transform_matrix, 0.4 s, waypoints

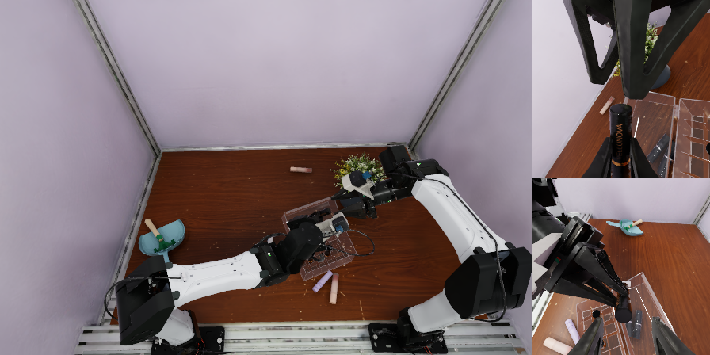R 277 -113 254, -3 90 -43, 100 6 5, 44. L 265 -65 214, 81 -49 -32, -57 -52 -64, 17. Camera -115 67 868, 63 1 -78, -1 -100 -2
right matrix: -0.073 0.997 -0.028 0.277 0.424 0.056 0.904 -0.113 0.903 0.054 -0.426 0.254; gripper: 0.044
left matrix: -0.147 -0.566 0.811 0.265 -0.700 -0.521 -0.490 -0.065 0.699 -0.640 -0.319 0.214; gripper: 0.017

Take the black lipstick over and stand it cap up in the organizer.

right matrix: -0.079 0.997 -0.026 0.273 0.430 0.057 0.901 -0.089 0.899 0.060 -0.433 0.225
left matrix: -0.147 -0.566 0.812 0.265 -0.702 -0.519 -0.488 -0.065 0.697 -0.641 -0.321 0.214; gripper: 0.000
